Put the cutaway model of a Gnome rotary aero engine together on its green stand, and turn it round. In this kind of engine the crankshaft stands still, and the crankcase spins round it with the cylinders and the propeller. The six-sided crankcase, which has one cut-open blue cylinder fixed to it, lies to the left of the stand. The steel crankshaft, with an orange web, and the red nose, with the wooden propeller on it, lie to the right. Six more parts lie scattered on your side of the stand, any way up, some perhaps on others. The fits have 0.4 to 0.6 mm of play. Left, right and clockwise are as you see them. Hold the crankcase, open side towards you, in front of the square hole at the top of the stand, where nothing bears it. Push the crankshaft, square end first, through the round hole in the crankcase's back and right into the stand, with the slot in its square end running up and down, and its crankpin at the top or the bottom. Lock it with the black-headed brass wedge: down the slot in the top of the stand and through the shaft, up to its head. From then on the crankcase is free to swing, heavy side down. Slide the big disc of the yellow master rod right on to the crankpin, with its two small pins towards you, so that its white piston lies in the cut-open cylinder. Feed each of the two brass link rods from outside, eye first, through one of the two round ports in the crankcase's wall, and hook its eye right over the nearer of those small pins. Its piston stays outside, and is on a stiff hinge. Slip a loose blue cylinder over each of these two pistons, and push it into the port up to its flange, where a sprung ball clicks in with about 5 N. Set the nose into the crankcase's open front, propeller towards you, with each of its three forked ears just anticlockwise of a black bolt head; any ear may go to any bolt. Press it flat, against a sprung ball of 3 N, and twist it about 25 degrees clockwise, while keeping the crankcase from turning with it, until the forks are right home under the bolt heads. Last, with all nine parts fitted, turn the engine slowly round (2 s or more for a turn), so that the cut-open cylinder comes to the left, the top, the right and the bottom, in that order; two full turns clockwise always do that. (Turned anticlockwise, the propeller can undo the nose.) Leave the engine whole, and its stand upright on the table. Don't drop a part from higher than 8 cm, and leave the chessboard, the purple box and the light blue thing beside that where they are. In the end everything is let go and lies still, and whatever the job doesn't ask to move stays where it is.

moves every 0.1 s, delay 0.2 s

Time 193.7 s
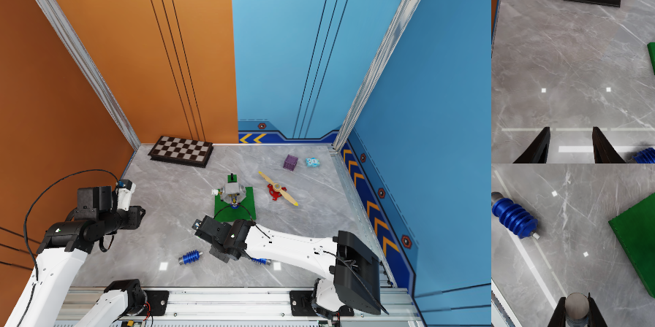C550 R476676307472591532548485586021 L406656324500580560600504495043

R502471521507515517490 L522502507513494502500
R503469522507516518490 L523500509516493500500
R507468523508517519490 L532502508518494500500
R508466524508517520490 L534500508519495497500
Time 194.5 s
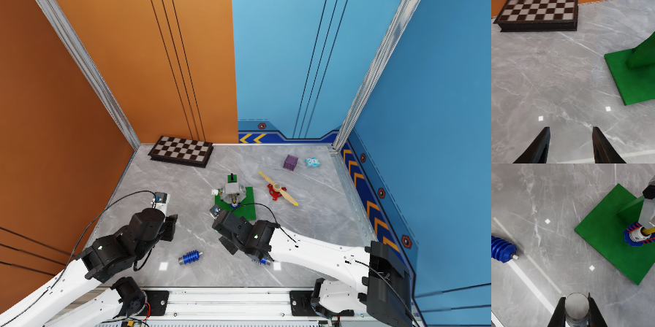C550 R483669314464581546570491571021 L433660323506563578599509486043

R505468521508515519490 L527500506515496492500
R509467522508516520490 L535502504516498491500
R510464524509517522490 L541503503516499489500
R509461525510518523490 L540501505517499486500
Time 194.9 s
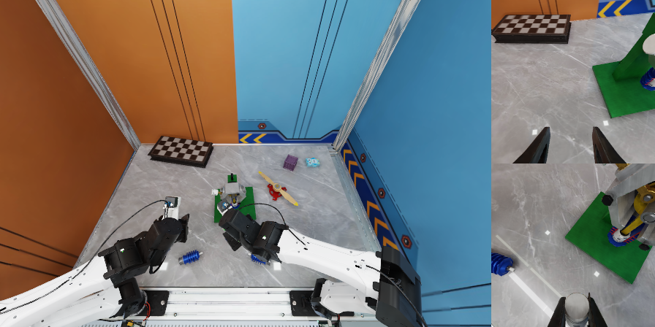C550 R485667318462576552578496563021 L443662325508553585599506487043

R509463524510517523490 L537497505517498485500
R510462524510517523490 L538494505517499482500
R511461525510517524490 L541493505516499480500
R510461524509516523490 L537492504514500480500
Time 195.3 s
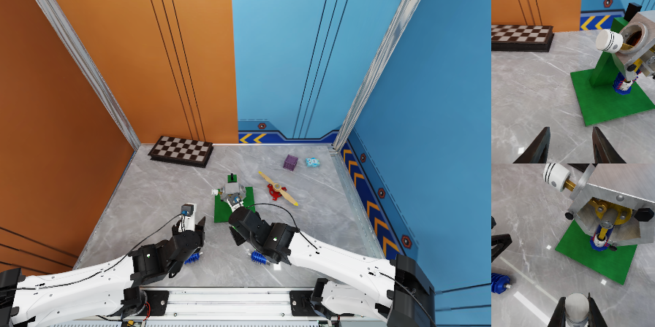C550 R490663322460569561585503552021 L457667325515542590599501483043

R511460524510516525490 L538492503513500479500
R512459524510517525490 L539492502513501477500
R511461521510515523490 L534493501511501480500
R512459522511516525490 L535493500509502478500
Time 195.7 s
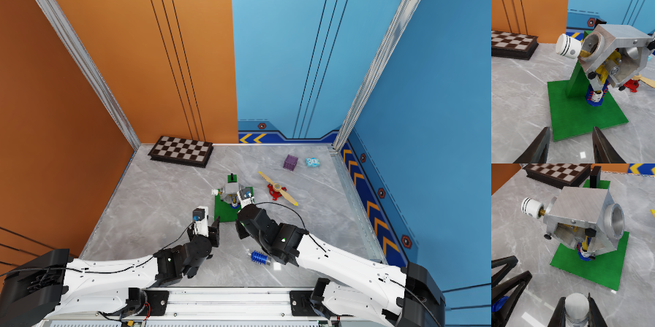C550 R494659327460561569590513541021 L470669326522529593597488480043

R514458523511517526490 L537489500509503475500
R513460521511515524490 L533488499508502478500
R514457522511515525490 L537488499507503476500
R516456522512516527490 L540487499506504474500
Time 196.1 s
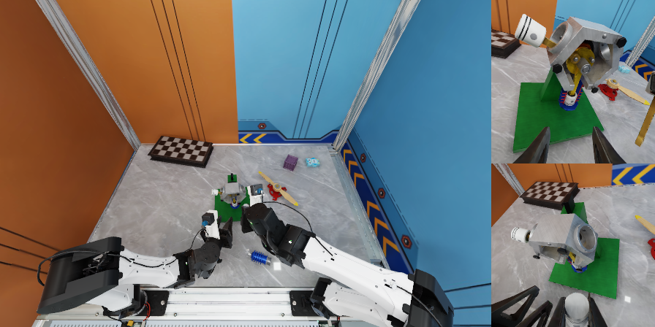C550 R498655331461552576592525530021 L481672327529519594594474476043

R515459520511514524490 L533490499504503478500
R516456520513515526490 L519492497503503485500
R518454522514515528490 L508490496502502490500
R523456523514517529490 L504492496501502494500
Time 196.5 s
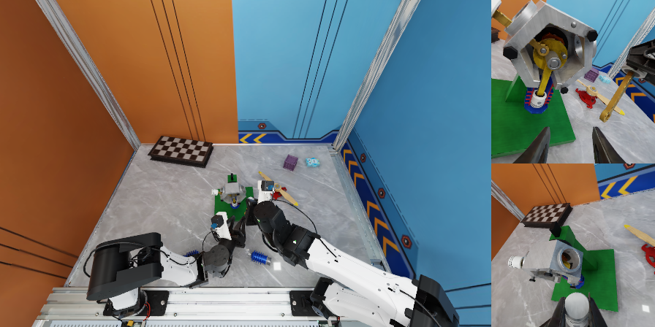C550 R502651336464543583591537521021 L492671327534508594587459472043

R525457523513517528490 L503498496500502497500
R518460516512512523490 L503500496
R516459514512511522490 L503500496
R514460512513510521490 L503500497
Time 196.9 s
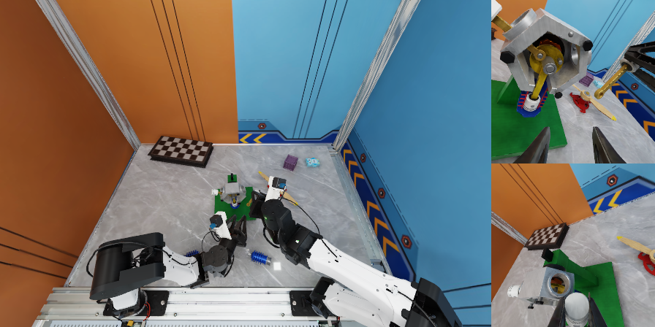C550 R508648341469533589586550511021 L492669327534505594584454472043

R515461512513510520490 L502501498
R514463511512509519490
R512465510511508517490
R509471509510507516490
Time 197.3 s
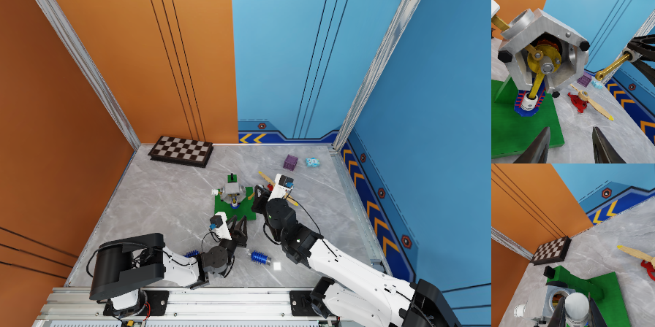C550 R510645344473525593580559508021 L493669327535505594583453471043

R506477509509507516490
R504482509509507515490
R504482509509507515490
R504478506509506514490
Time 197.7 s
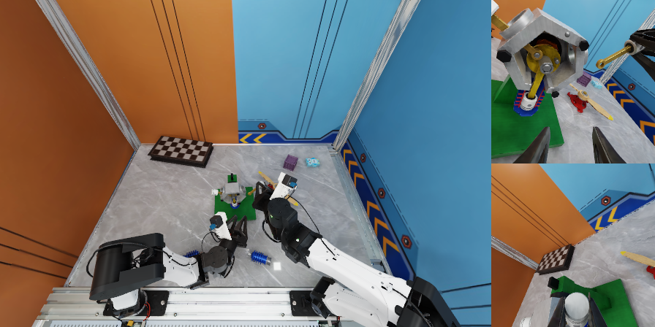C550 R511643346475520595576565506021 L493669327535504593583453471043

R505474504509505512490
R505473503508504511490
R504475502507503510490
R504477502507502509490
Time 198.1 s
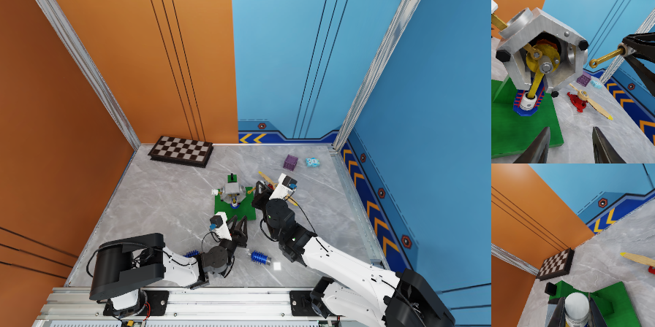C550 R512644348478517596573568504021 L493669327536505593583453471043

R503477501507502509490
R503479501506502507490
R503484501504502505490
R503488500503501504490
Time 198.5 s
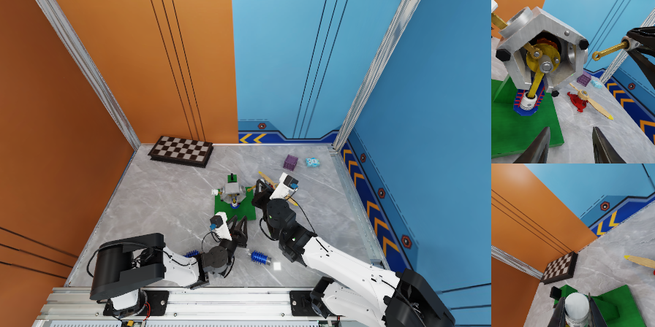C550 R512642348479514597571571505021 L493669327536505593583453471043

R502491500502500502490
R501494500
R499498500
hold
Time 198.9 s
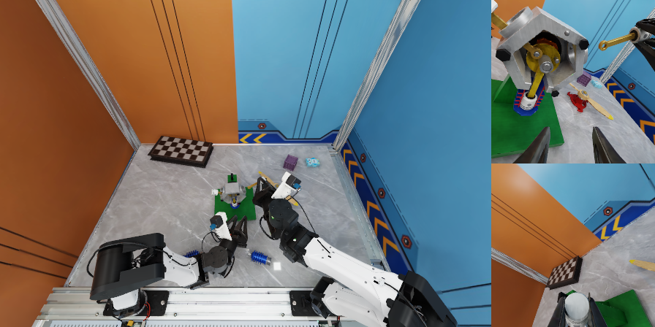C550 R513639348479510597568573507021 L493669327536505593583453471043

hold
R496503502499500499490
R493507502497500499490
R491509503497499498490
R489512503496499497490
R492509502497500498490
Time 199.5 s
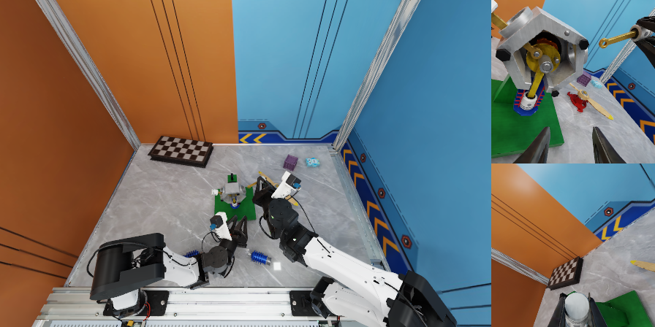C550 R512638348479510597567574507021 L493669327536505593583453471043

R495503501499501500490
R495505500
R491509499
R487512499
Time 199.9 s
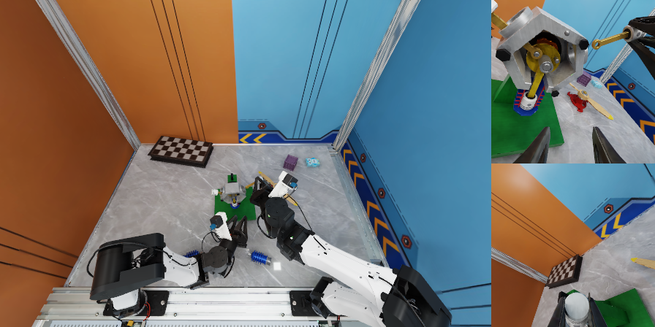C550 R510640349479511597568573506021 L493669327536505593583453471043

R487514499
R488514499
R489515498
R490515497
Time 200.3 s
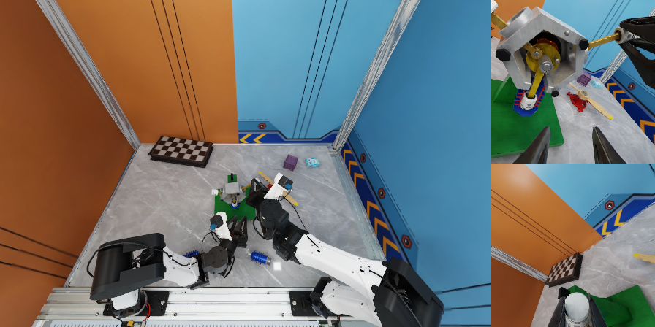C550 R507642349479512597568573506021 L493669327536505593583453471043

R491514495
R494513495
R495515496498500499490
R496517497498500498490
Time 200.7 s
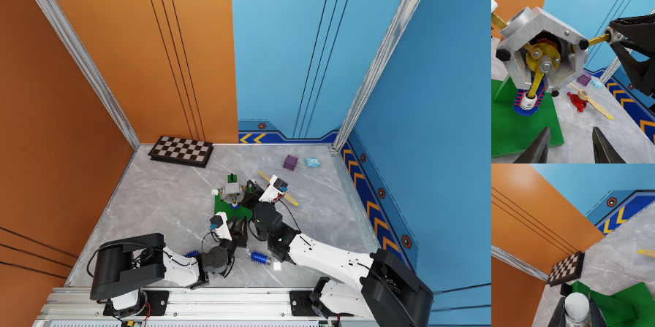C550 R503644348479511597567574506021 L493669327536505593583453471043

R495519496497499497490
R494521496497499496490
R496520496497499497490
R497518496497500497490
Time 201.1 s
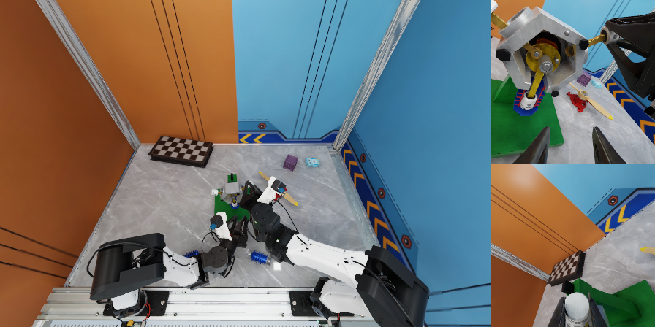C550 R502645348479510597567574507021 L493669327536505593583453471043

R499516496497500497490
R500514497498500497490
R500514497498500497490
R500514497498500497490
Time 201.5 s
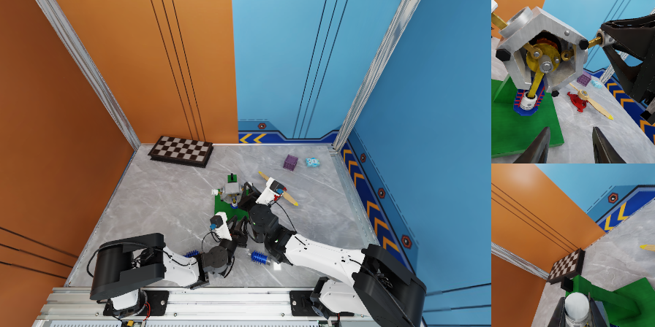C550 R501646347478511597567574507021 L493669327536505593583453471043

R500512498498500497490
R500507499
R501503500
R501502500
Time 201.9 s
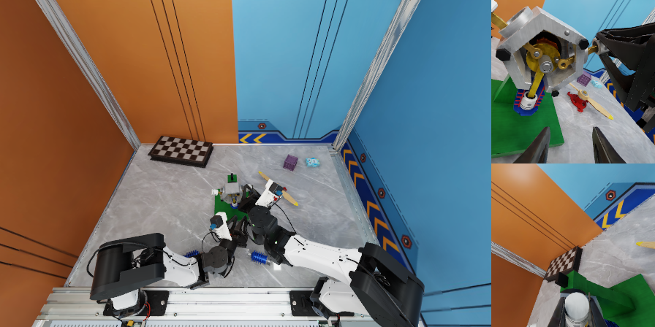C550 R501649347478513597569572506021 L493669327536505593583453471043

R501502500
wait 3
R497501499
R494500499499499500490
R494499499
R496498501
R499497503500500501490
R498497503
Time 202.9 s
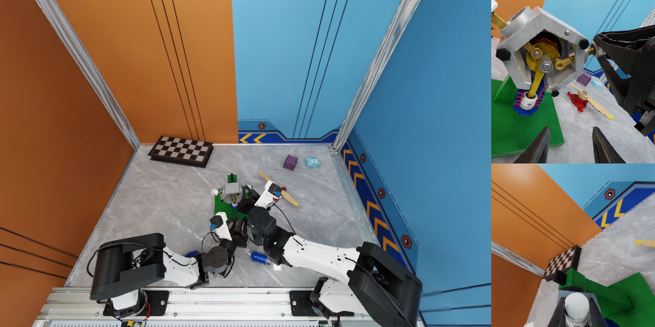C550 R500650346479513597569572505021 L493669327536505593583453471043

R498497503
R499496503
R499495502
R499494502
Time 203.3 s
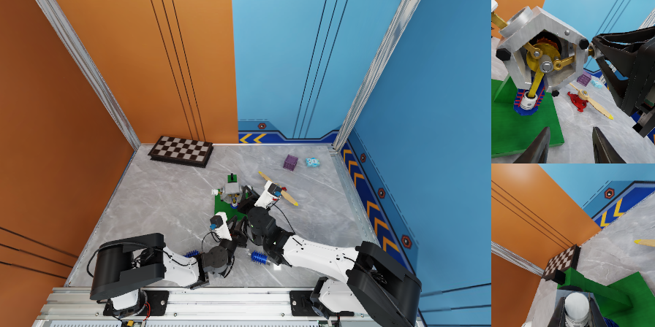C550 R500650346479514597570572505021 L493669327536505593583453471043

R499494502
R499494502
R498494502
R498495502
R498496501
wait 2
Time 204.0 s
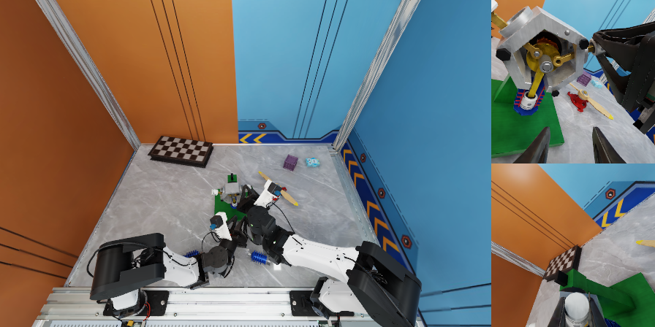C550 R500649347479513597569572505021 L493669327536505593583453471043

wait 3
R501501499
R503503499500500499490
R503503499
R503503499
R503503499
R503502499
R503503499
R502503499
R502502499
hold
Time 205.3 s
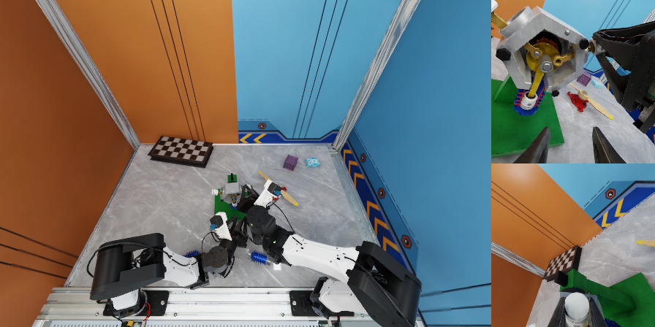C550 R500650347479514597569572505021 L493669327536505593583453471043

hold
R500498500
R500498500
R500498500
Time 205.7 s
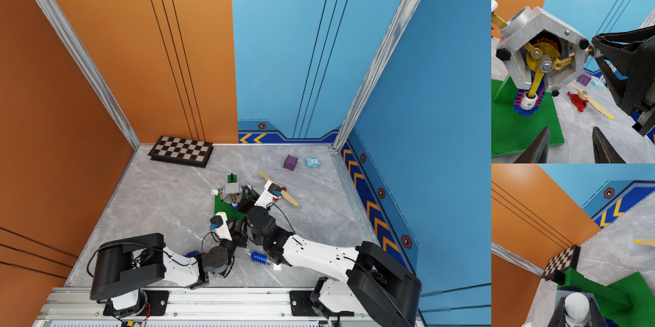C550 R500650347479514597570572505021 L493669327536505593583453471043

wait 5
R500499501
hold
R500499502
R500499502
R499499502
R498499502
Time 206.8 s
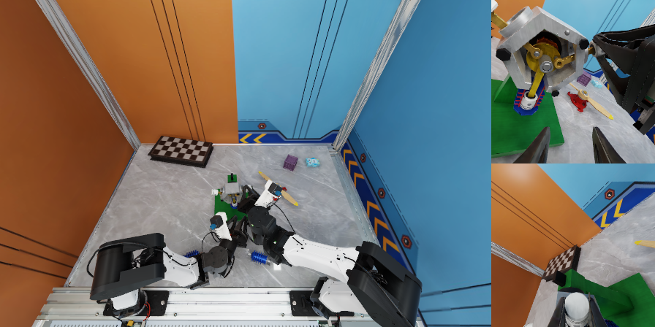C550 R500650347479514597569572505021 L493669327536505593583453471043

R498500502500501500490
R498499503
R497499502
R495500500500499500490
R495500500
R496500501
R497500501
R497500501
R496500501
R496500501
R497500501
R497500501
R497499501
R498499501
R498498501
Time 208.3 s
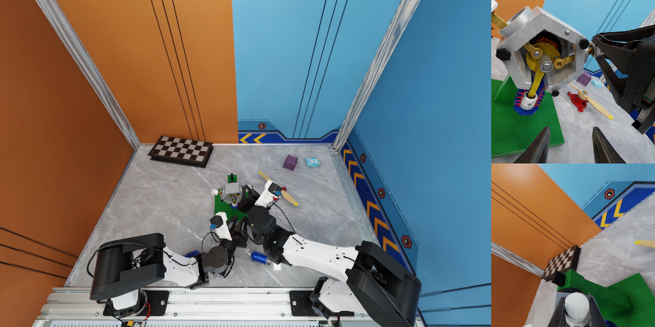C550 R500650347479514597570572505021 L493669327536505593583453471043

R499498501
hold
hold
hold
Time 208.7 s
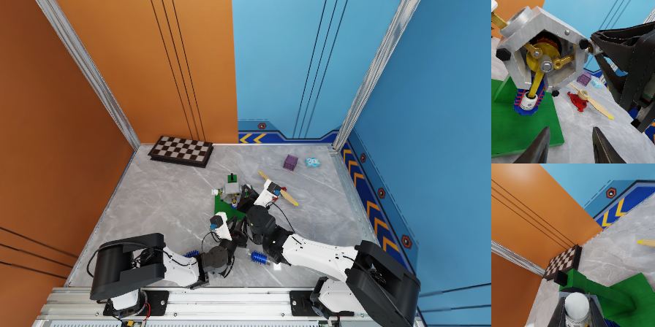C550 R499650347478513597569572506021 L493669327536505593583453471043

hold
R500500498
R498500496500499500490
R498500496
R499500496
R499499496
R499498496
R501498498500500501490
R502498499
R502499499
R502499499
R502499498
R502499498
R502499498
R502499498
R502499498
R502500499
R501501499
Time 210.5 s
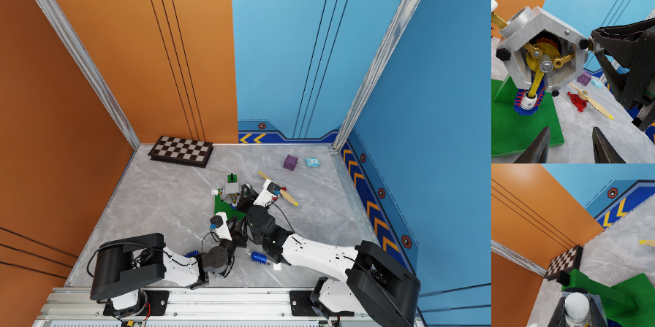C550 R499649347478513597569572506021 L493669327536505593583453471043

R501503499
R500503499
R501503499
R500503499
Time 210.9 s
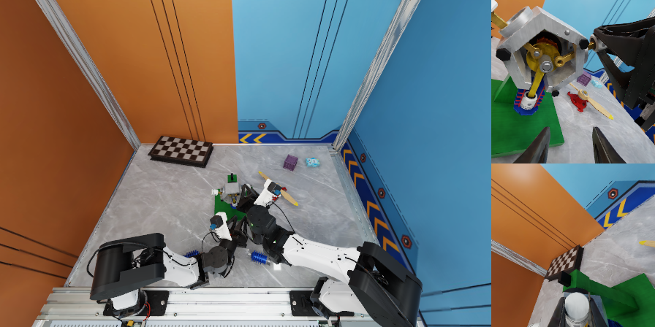C550 R499648347478513597568573506021 L493669327536505593583453471043

R500503499
R501503500
R501502500
hold
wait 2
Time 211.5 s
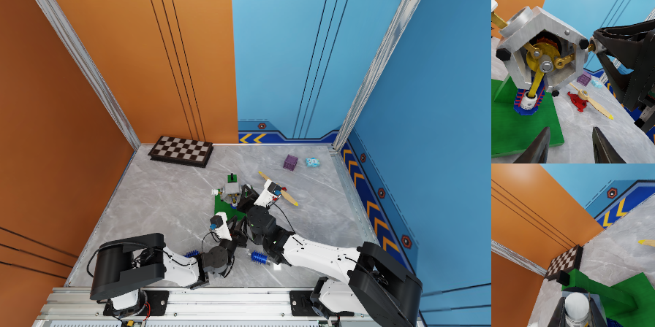C550 R499649347478513597568573506021 L493669327536505593583453471043

R498500499
R497499499
R498500499
R498499499
R498499499
R498500499
R498499499
R498499500
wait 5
R499499500
R499499500
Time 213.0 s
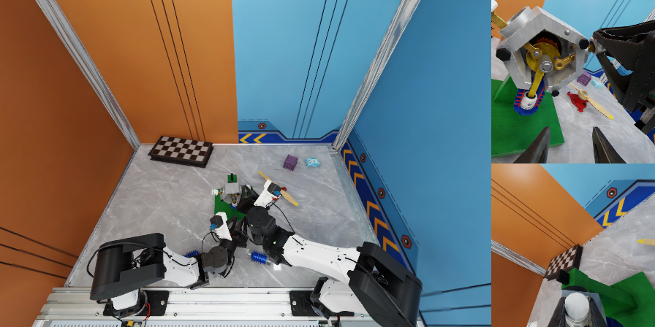C550 R499649346478513597569572506021 L493669327536505593583453471043

R499499501
R499499501
R499499501
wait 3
R499499500
R498498500
R498498500
hold
hold
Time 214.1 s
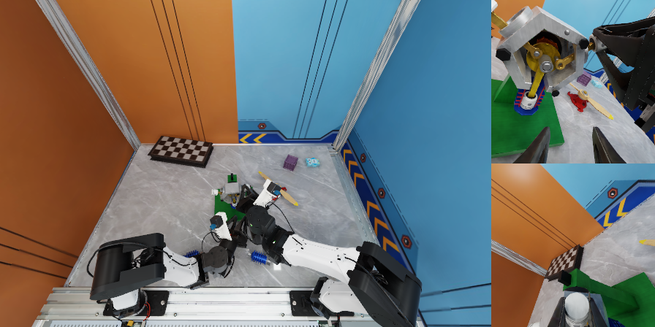C550 R499648347478513597568573506021 L493669327536505593583453471043

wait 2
R500501500500500502490
R500501499500500504490
R502501500500500505490
R503501501501501506490
R504502501501501507490
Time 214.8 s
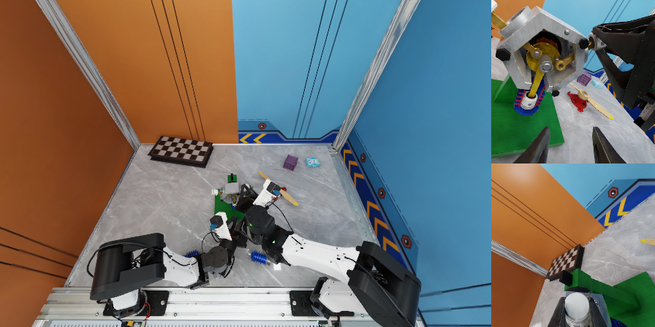C550 R498648347478513597567574506021 L493669327536505593583453471043

R505502501501501508490
R506503500501501508490
R506504500500500508490
R506504500500500508490
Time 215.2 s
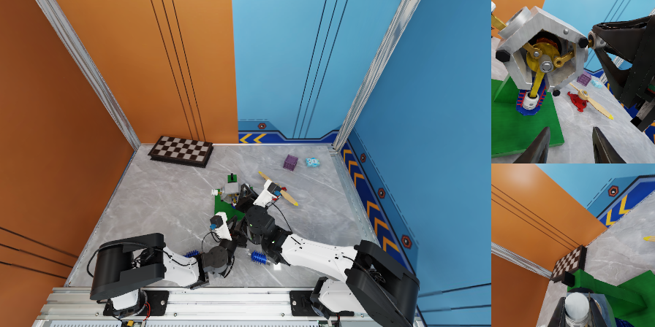C550 R498648347477511597563577506021 L493669327536505593583453471043

R506505500500500507490
R506505500501500507490
R506505500501500507490
R506505500500500507490
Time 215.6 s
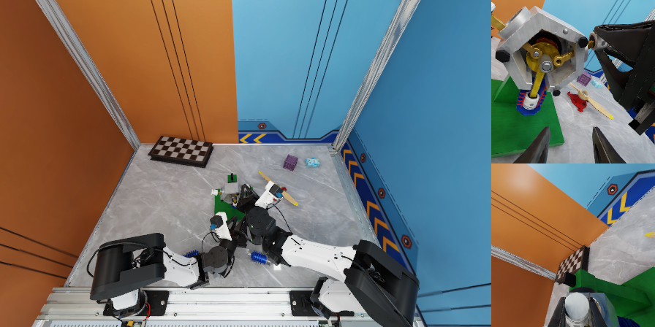C550 R499648347477510597558582505021 L493669327536505593583453471043

R506505500500500507490
R506504500500500506490
R505504500500500504490
R505504501
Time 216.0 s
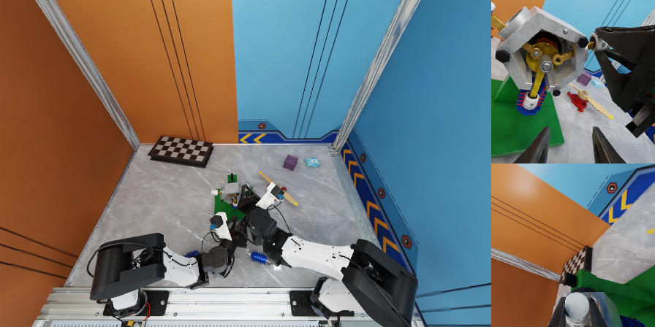C550 R499649346477508597552585505021 L493669327536505593583453471043

R505504501
R505504501
R504504500
R502503500
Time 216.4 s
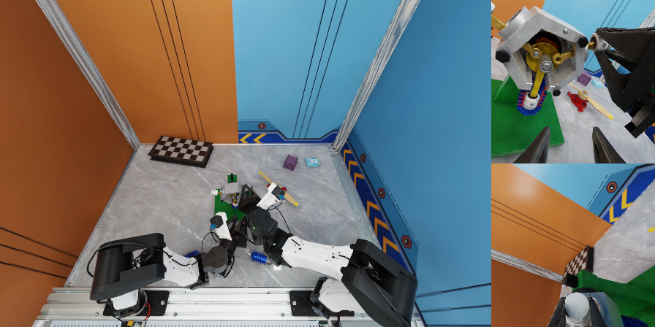C550 R500649346477508597550586505021 L493669327536505593583453471043

hold
hold
R501502500
R501502500
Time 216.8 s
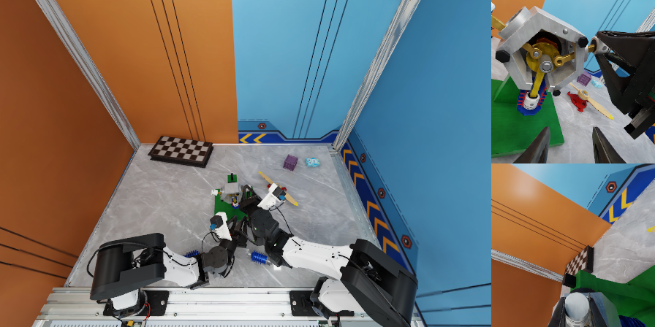C550 R500649346476507597549587505021 L493669327536505593583453471043

hold
hold
hold
R500500501
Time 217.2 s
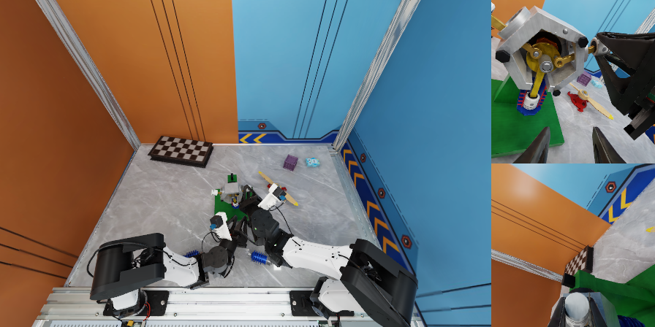C550 R500650346477508597550587505021 L493669327536505593583453471043

R499500502
R499500502
R499499502
R499498502
R498497503
R498497503
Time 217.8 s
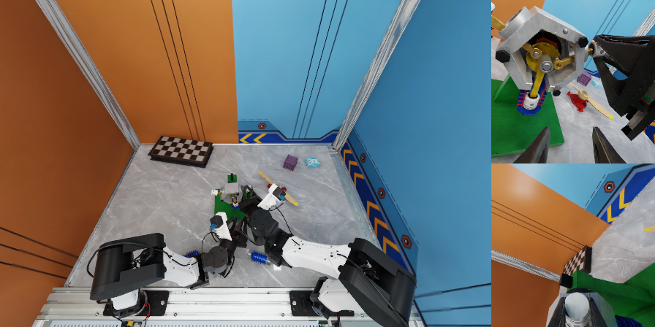C550 R500651347477508597550586504021 L493669327536505593583453471043

R498496503501501500490
R498496502
R496496500501500500490
R496496500
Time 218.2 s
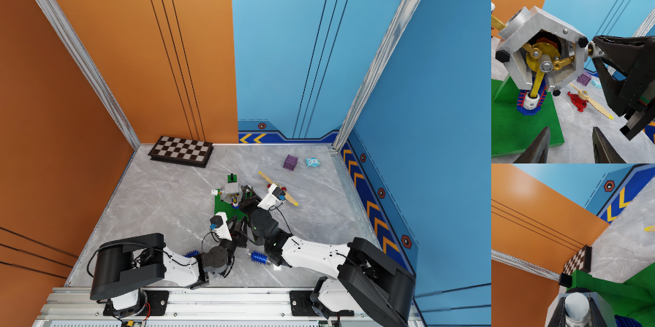C550 R500651347477509597550586505021 L493669327536505593583453471043

R497496501
R498496501
R497496501
R497496501
R497496501
R498496501
R498496501
R498497499
R497499496500499499490
R498500496
R498499496
R498499496
R498497496500499500490
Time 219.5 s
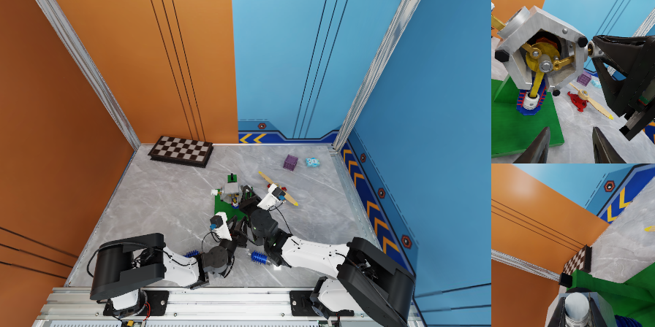C550 R500651347477508597551586505021 L493669327536505593583453471043

R498495496501499501490
R498495497
R498495497
R498495497
R498495497
R498495497
R498495497
R498496497
R498496498
R499497499
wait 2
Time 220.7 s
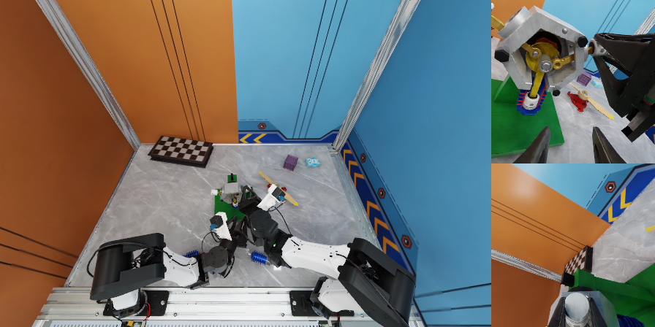C550 R500650346477508597550586505021 L493669327536505593583453471043

hold
R501499501
R503499502
R503499502
R503501503
R503501502
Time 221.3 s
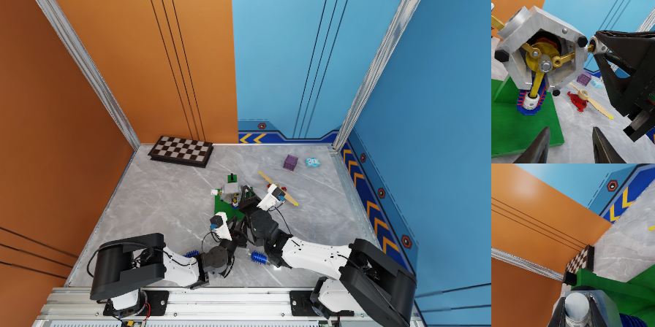C550 R499650346476507597550587506021 L493669327536505593583453471043

R503501502
R503501502
R503501502
R503501502
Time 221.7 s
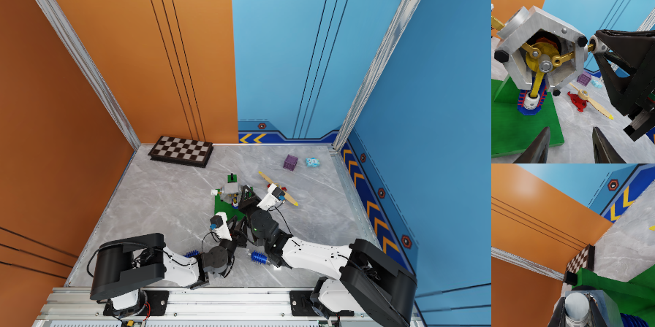C550 R499649346475507597549587506021 L493669327536505593583453471043

R503501501
R503502501
R502502500
R502502500
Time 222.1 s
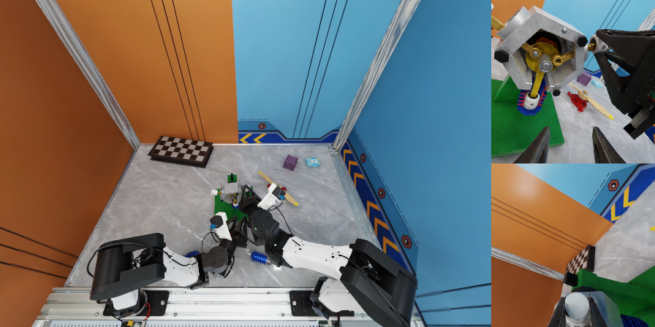C550 R500649346475507597549587506021 L493669327536505593583453471043

R501502500
R501502500
hold
hold
hold
R501502500500501500490
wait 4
R501502501
R500502502
R500502502499501499490
R500502502
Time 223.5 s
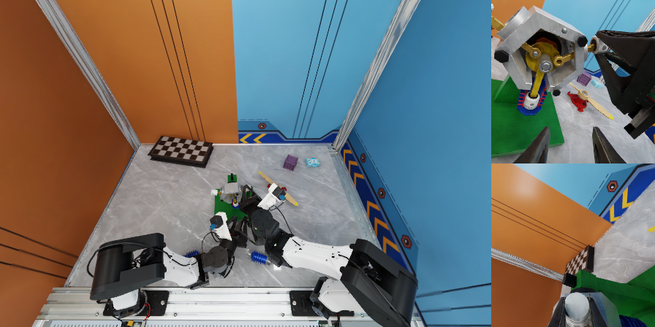C550 R500649346476507597550587506021 L493669327536505593583453471043

R500502503
R499502503
R499501504
R498501504
R497501502
R495501501
R496500500
